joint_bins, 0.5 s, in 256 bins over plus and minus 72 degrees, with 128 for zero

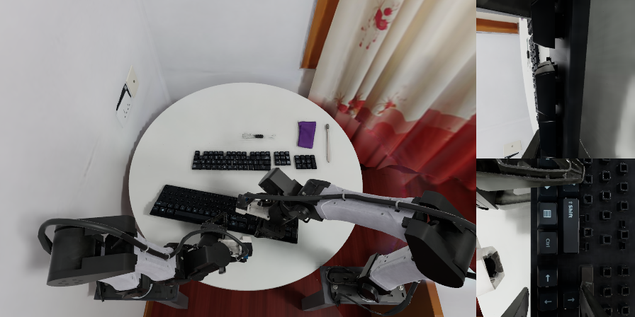R joints 53 89 49 -30 -19 -20, 149 -17 66, -7 47 -88, 97 -19 -18, 45. L joints -79 86 9 37 -50 52, 176 86 51, 85 -33 -41, -41 6 -91, 23. Camera -105 40 871, 51 1 -86, 1 -100 0

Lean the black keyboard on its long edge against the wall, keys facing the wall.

125 124 130 121 127 126 174 128 126 128 126 128 128 0
